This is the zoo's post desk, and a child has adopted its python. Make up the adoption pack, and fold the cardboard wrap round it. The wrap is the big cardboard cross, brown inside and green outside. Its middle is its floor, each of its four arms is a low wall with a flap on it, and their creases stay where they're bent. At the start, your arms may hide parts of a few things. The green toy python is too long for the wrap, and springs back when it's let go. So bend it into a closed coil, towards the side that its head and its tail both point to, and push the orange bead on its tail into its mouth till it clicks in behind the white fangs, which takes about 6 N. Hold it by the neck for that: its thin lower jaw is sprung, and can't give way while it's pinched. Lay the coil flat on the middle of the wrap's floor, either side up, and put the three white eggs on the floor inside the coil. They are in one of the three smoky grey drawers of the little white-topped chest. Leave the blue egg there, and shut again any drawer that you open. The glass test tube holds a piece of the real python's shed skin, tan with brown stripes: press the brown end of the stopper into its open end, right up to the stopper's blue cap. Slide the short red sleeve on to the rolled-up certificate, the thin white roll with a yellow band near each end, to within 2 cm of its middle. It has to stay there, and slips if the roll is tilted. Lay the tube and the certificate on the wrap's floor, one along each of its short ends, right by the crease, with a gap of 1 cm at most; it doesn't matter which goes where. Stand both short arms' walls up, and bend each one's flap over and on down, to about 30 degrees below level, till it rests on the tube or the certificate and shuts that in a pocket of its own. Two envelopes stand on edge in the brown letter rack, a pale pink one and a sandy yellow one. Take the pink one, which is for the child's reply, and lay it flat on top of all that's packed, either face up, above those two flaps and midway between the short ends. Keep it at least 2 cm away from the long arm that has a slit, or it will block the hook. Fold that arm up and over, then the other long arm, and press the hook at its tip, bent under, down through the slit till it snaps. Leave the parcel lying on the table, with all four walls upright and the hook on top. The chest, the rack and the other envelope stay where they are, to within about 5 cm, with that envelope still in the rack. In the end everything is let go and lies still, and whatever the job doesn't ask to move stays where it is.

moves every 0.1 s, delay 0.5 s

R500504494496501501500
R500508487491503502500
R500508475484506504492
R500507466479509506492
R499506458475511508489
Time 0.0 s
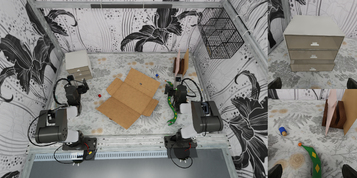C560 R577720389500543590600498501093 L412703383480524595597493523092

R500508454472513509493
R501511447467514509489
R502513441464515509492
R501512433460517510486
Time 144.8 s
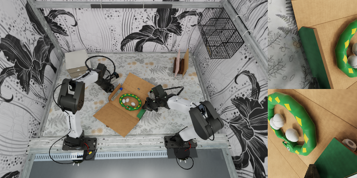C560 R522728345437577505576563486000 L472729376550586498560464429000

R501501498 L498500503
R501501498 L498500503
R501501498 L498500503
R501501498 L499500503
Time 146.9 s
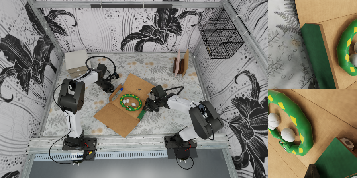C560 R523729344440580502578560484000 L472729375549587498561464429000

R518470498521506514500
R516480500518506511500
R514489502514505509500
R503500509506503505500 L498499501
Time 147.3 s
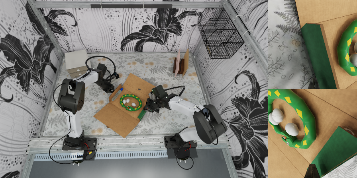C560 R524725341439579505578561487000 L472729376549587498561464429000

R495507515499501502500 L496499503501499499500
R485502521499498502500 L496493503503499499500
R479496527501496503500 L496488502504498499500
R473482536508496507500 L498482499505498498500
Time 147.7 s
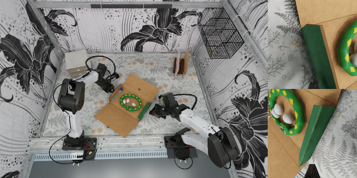C560 R534724334436575516574566486000 L472729376549587498560464429000

R469476540512495509500 L499482496505498498500
R471477535512495509500 L499488494503499499500
R473477533513496509500 L498495493
R476477530513497509500 L498502494
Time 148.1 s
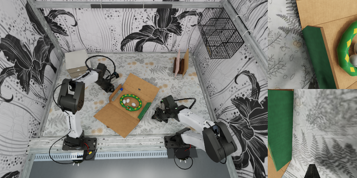C560 R538734330443582505579556474000 L472727376550587499560465428000

R479477528514497510500 L498506493
R480477528514498510500 L498506493
R481477527514498510500 L498506493
R480477527514498510500 L498507493
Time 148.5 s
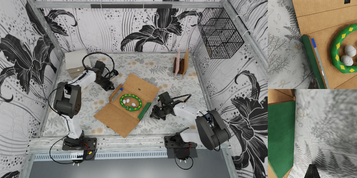C560 R536735333445584500581553473000 L472720377551586507560470426000

R480477527514498510500 L498506494
R481478526513498510500 L498506494
R484481521511498508500 L498505495
R489486515509499506500 L499503497
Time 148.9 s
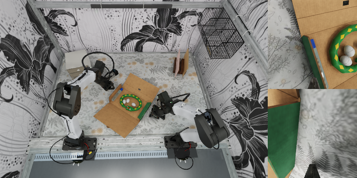C560 R535735333445584499581552474000 L472719377552585508560470426000

R493491510506499504500 L499502498
R496494506504500503500
R498497504
R499499502
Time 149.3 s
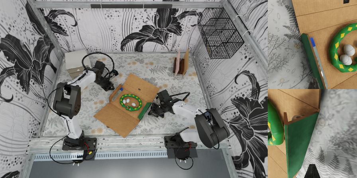C560 R532732337442582503579557477000 L472720376551586506560469426000

hold
hold
L502500499
L504500498
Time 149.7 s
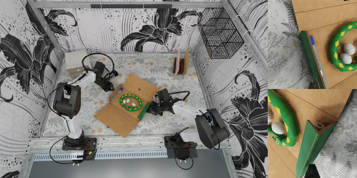C560 R530730339439579506577561481000 L472720376551586505561469427000

L507500496501502500500
L509499496
L511499495501503500500
L513498494501504499500
L514500493500505499500
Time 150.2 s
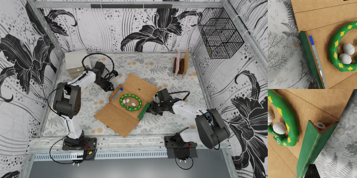C560 R530729340438578507577562482000 L472720376551586505561469427000

L515502492499505499500
L515505492498505498500
L515507492497504498500
L513511493496504498500
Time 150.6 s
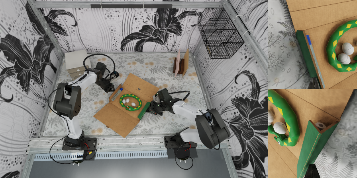C560 R529729340438578507576562482000 L473721374550586505561469427000

L512514494494503498500
L508518495493502498500
L505521497492501499500
L504522499492501499500
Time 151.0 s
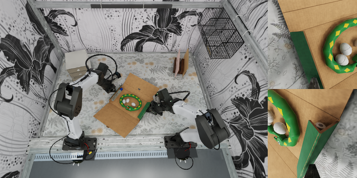C560 R529729340438578507576562482000 L475721373549587504559470425000

L502523500492501500500
L501522500493500501500
L501523499493500501500
L500522499494501501500
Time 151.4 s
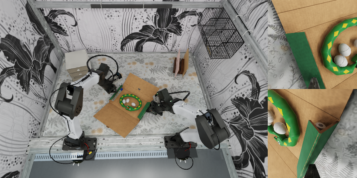C560 R529729340438578507576562482000 L476722373549587503558470424000

L500520499495500501500
L499519499496500502500
L499518499496500502500
L498518499496500502500
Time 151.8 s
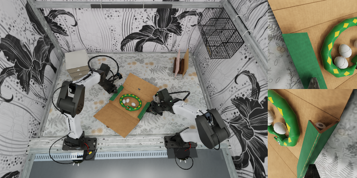C560 R529729340438578507576562482000 L477725372550587498557466426000

L498518499496500502500
L498517499496500502500
L497512500498500503500
L496506501500500503500
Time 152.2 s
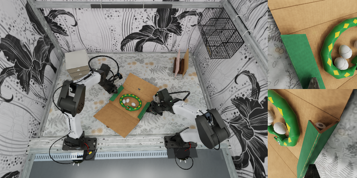C560 R529729340438578507576562482000 L478725372551586497557464426000

L494500504502499503500
L494499505502499503500
L494499504502499503500
L494499504502499502500
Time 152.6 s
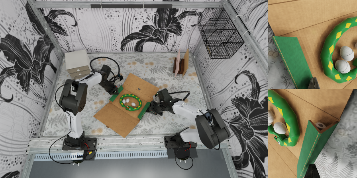C560 R529729340438578507576562482000 L479729371552585493555460427000

L495499504
L495499503
L495499504
L496499503
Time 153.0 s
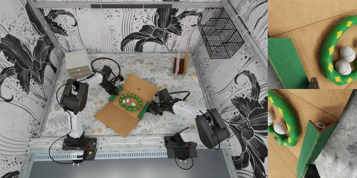C560 R529729340438578508576562482000 L480730371552585492555460427000

L497499503
L498499502
hold
hold
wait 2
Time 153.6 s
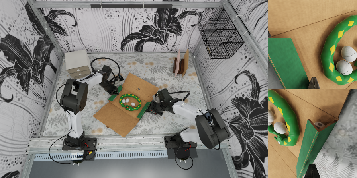C560 R529729340438578508576562482000 L479730372551586493556461427000

hold
L501499499
L501499499
L502499499
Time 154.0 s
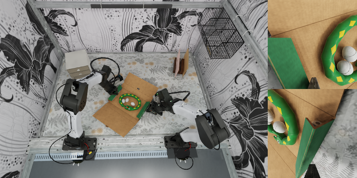C560 R529729340438578508576562482000 L478730372550586494557462427000

L501499499
L503497497500501500500
L506496496501502499500
L508493494501503499500
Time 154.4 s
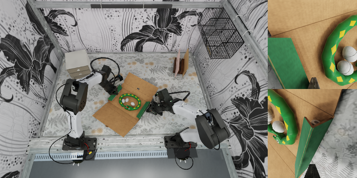C560 R529729340438578507576562482000 L478730372550587494557462427000

L512490492502504498500
L516486489502505497500
L520481487503506495500
L520470487505505492500
L521460488507505490500
L510459497507501489500
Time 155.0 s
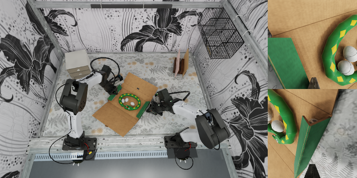C560 R530729340438578507576562482000 L477730372548588495557465426000

L500463504506498489500
L489475509502495491500
L481483514500493491500
L484495513497494492500
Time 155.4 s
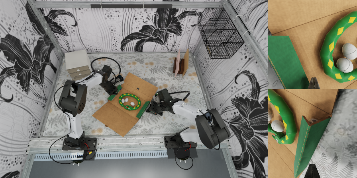C560 R530729340438578507576562482000 L477728371544590498557470424000

L491503511495495493500
L505515504492499493500
L514524500489502494500
R499500501 L522520495490504493500
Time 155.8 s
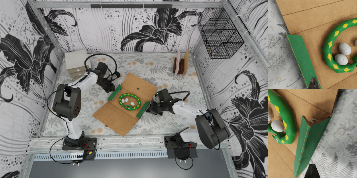C560 R530729340438578507576562482000 L472720375546588508561475425000

R498500502 L526511494493505493500
R497500502500499500500 L531500492496506492500
R496500503 L533496491497507492500
R496499504 L532495492497507491500
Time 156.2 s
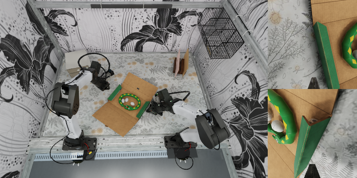C560 R530729340438578507576562482000 L463724378544589509567473431000

R496497505 L528496493497505491500
R496495506 L524495494497504491500
R496495506 L522495495497503491500
R496495506 L521494495497503491500
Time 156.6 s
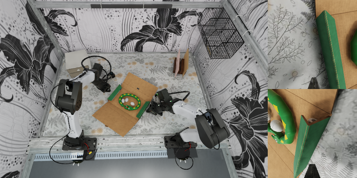C560 R529730340438579507577562481000 L464730377543590503567470432000

R497495506 L521494495497503491500
R498496505 L521494495497503491500
R499498503 L521495495497503491500
L519494497497502491500
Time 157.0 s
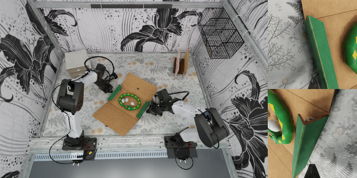C560 R529730339439579506577561481000 L467730376543590501564470430000

L516494497498502492500
L512494498498501494500
L509495497498501495500
L507496497498501496500
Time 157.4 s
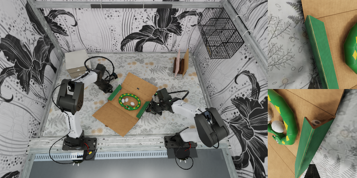C560 R529729340438578506577562482000 L468730376543590501564470430000

L505498496499500497500
L504498496
L503499496
L503499496
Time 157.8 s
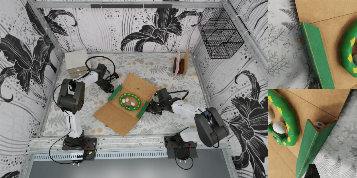C560 R528729341438578507576562482000 L470730376546589500562467429000

L502499497
L501500497
L500500497
L500500498
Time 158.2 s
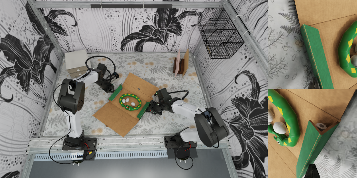C560 R529729341438578507577562482000 L471729377548588499561466429000

hold
L499499498
L499499498
L499499498
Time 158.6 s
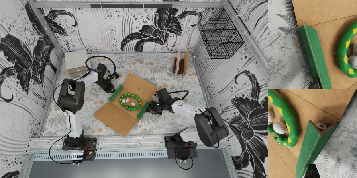C560 R529729340438578507577562482000 L472729376550587499561464429000

L499499498
L499499498
L499499498
hold
R501499500 L497499500
R502499500 L496499501499499501500
R506497497502501501500 L492497504500498501500
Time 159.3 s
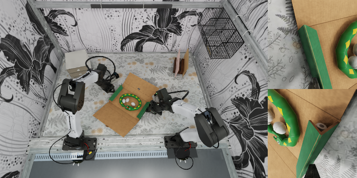C560 R529729340438578506577562482000 L472729376550586499561464429000

R509494494504502502500 L489495507501497501500
R514483494512503504514 L485483508506496500500
R518475494518504505505 L483472512511496500500
R529475511523506498505 L484458499519501501500
R539480529526508490500 L486451489526505504500
R552492548525512479509 L487453470532511508500
R558497559525514473507 L488456463537514512500
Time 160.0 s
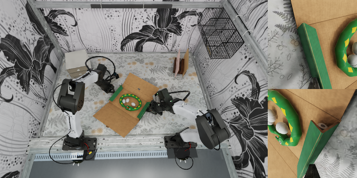C560 R529729341438578508576563483000 L472729375550586498561463430000

R561494568527515470511 L489468456540517515500
R562489574530516469507 L487477456542516516500
R563485576532516468510 L486488457543515517500
R564481578533516468507 L486492459544513517500
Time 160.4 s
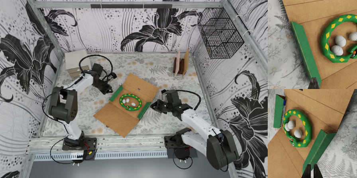C560 R537718346437570534574568497007 L470715367552585508558472424000

R564477579534517468507 L487493466543511515500
R565472580535518468500 L487492472540507513500
R562470576534517470500 L487492483535502511500
R561469573533517471500 L487493489531497509500
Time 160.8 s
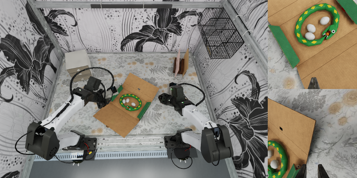C560 R554720365462572558588547499020 L471705343548584526539506408000

R549470558528514477500 L486493496528492507500
R537472543523511482500 L488490498526490504500
R522474524516507489500 L490487500525489501500
R514479513511505494500 L492485500525489498500
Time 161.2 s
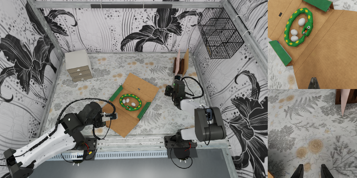C560 R571721387492561579598520494028 L471704320550576542510543410000

R509485506507504497500 L495486495526491496500
R508491504504504499500 L500485490526493494500
R507495502502503500500 L507492487525496491500
R506497502501503500500 L514500486521498488500
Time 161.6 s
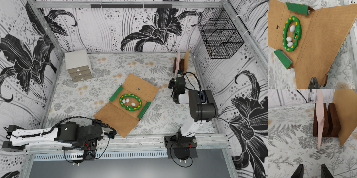C560 R583720404512542590599501487028 L471706308550572549491560421000

R506497502501503500500 L520507497515497485500
R505498501 L523514508511498485500
R503499501 L523508514506497485500
R502501500 L523501512505498486500
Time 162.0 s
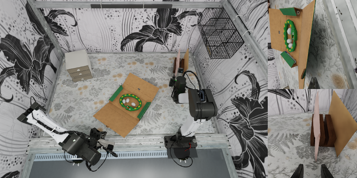C560 R584716406514536592599499486028 L469710299547568556476571434000

L522491506505499487500
L519488504506500489500
L515486504506500491500
L512486506507499491500
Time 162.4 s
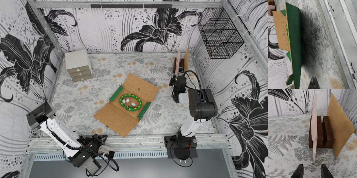C560 R585715407515535592599499484028 L469717296546559566472580447000

L511486507507498492500
L510487507507497492500
L509488506507498493500
L508489504505499493500
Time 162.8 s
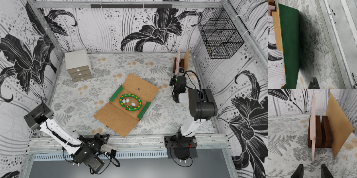C560 R586715407517535592599498483028 L472721298548558566476581446000

L506490503504499495500
L504493502502499496500
L502495501
L501497500
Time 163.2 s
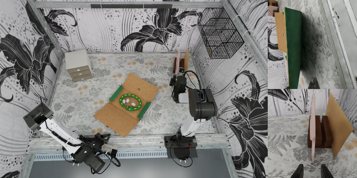C560 R586715407517535592599499483028 L473720299549556567479582447000

hold
hold
hold
hold
